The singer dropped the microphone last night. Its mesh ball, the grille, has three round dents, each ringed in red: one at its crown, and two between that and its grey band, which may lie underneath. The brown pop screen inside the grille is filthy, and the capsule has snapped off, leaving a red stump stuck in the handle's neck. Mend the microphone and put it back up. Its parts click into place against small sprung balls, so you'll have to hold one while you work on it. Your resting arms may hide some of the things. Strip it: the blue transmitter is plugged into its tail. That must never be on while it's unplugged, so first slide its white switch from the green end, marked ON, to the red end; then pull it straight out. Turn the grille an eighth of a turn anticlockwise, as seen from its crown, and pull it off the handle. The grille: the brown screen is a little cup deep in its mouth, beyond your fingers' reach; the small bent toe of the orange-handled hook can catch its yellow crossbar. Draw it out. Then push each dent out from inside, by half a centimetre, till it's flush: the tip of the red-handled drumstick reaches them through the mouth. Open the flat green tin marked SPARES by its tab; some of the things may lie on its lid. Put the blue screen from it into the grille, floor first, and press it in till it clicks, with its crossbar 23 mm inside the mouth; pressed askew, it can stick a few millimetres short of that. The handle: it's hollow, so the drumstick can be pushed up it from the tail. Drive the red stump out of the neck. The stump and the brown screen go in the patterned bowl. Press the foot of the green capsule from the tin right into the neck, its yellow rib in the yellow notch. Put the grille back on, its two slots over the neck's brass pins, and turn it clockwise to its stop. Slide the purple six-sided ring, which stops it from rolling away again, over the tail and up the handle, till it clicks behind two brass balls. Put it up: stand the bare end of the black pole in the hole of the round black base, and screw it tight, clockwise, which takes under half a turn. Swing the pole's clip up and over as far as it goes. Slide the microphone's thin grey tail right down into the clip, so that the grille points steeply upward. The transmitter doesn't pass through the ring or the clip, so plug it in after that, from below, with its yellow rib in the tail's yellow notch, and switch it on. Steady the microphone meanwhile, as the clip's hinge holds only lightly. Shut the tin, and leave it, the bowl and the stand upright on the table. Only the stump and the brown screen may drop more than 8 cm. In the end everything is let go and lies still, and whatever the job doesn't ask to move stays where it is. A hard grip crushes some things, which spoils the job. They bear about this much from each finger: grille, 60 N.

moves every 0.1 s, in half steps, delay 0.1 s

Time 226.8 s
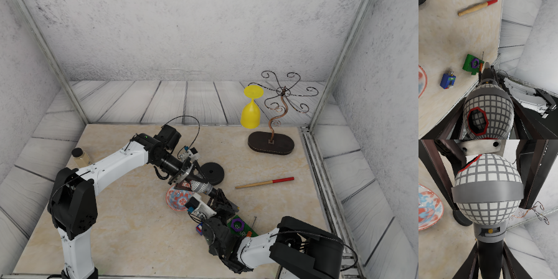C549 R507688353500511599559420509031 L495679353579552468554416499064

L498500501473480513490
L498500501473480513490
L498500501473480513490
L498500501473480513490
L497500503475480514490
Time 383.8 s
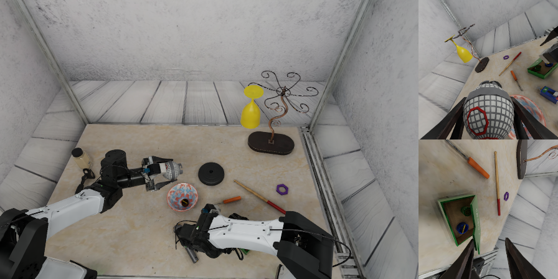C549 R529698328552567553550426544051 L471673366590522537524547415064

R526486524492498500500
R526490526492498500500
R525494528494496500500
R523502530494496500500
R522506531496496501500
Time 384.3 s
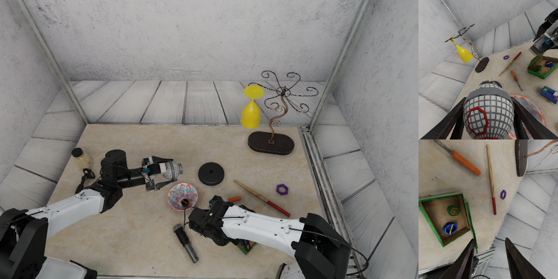C549 R535695332552569550552428546051 L471673366590522537524547415064

R522512531496496501500
R522516531495494503500
R520518531495494503500
R520520533497494503500
R514522531497494503500
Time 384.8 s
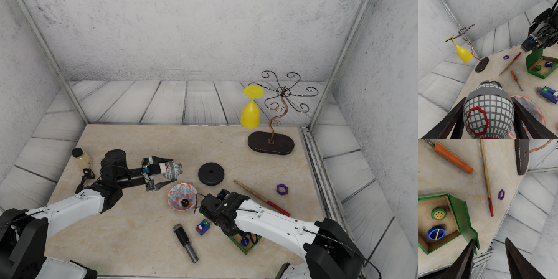C549 R541695337552571547553430547051 L471673366590522537524547415064

R511524528496496505500
R505522524496496505500
R499520518498496506500
R497520516498496506500
R499522516498496508500
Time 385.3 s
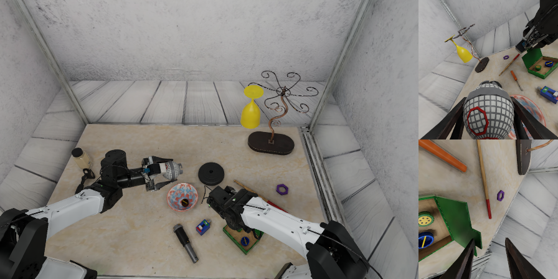C549 R544697341552572547553430549051 L471673366590522537524547415064

R503524518498498508500
R501524517498498508500
R496522513498498508500
R493520510498498508500
R492518506498498508500
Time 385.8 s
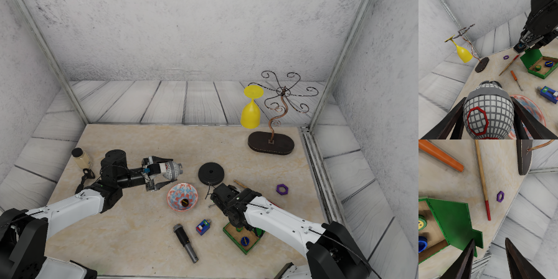C549 R546698342551572547553431549051 L471673366590522537524547415064

R493518504498498508500
R493518504498498508500
R493516504498498508500
R493512504498500506500
R494508505
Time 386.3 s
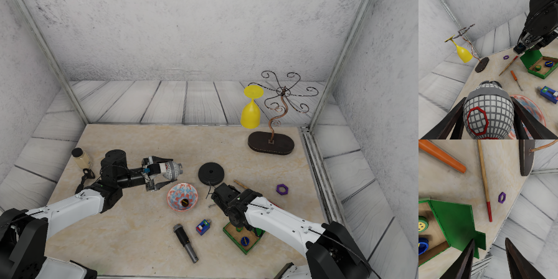C549 R546699343549574546554432550051 L471673366590522537524547415064

R497506503
R500504500
hold
hold
hold
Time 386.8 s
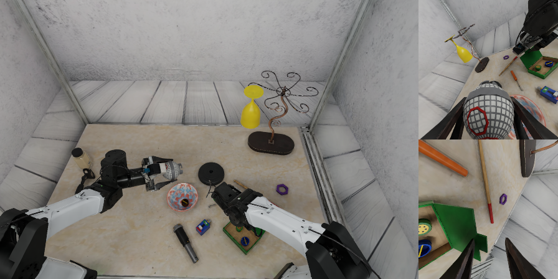C549 R545700343548574547555433550051 L471673366590522537524547415064

R487478486
R474452474499498498500
R462444466491490504500
R457448462483482508500
R464466454474476509495
R465476450469470512495
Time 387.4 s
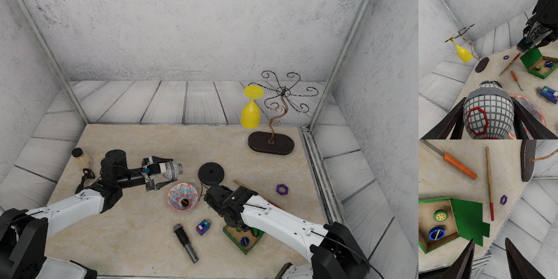C549 R539694339544577546552437557049 L471673366590522537524547415064

R464484452467464513500
R464490454464462515500
R464500458464460515500
R466506461464458516500
R471514464463458518500
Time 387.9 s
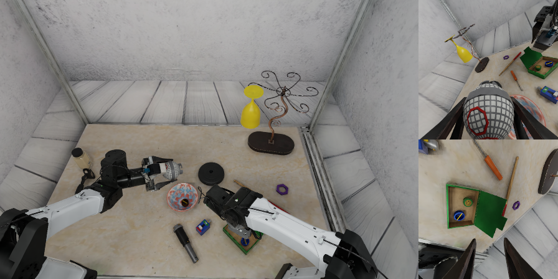C549 R533694331530588536543454578046 L471673366590522537524547415064

R474522467463456518500
R482536470463456518500
R484548470463454518500
R486554475465456519500
R487550481471458521500
